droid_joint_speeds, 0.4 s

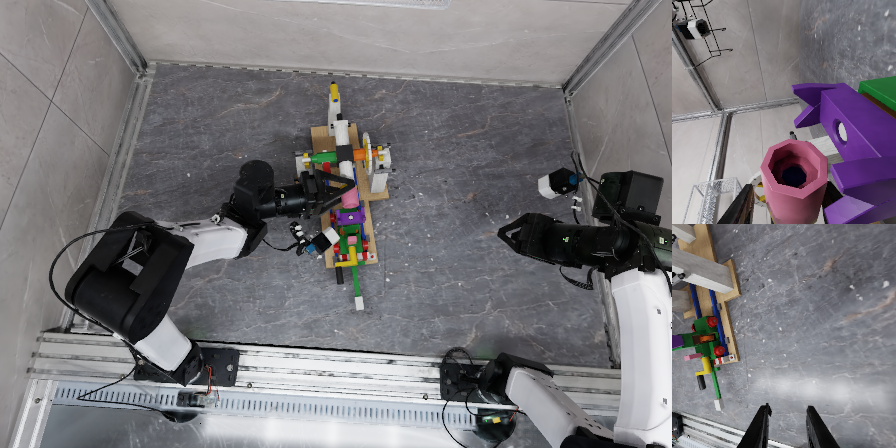R joints -12 68 64 -67 -25 1, 252 -286 197, 37 36 -85, -6 -91 -41, 27. L joints -25 104 41 51 46 105, 345 10 149, 31 -94 -13, 4 15 -99, 45. Camera 23 20 829, 34 1 -94, 6 -100 1

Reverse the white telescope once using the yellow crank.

[0.00, 0.00, 0.00, 0.00, 0.00, 0.00, 0.71, -0.02, -0.04, 0.06, -0.09, 0.00, -0.04, 0.51]
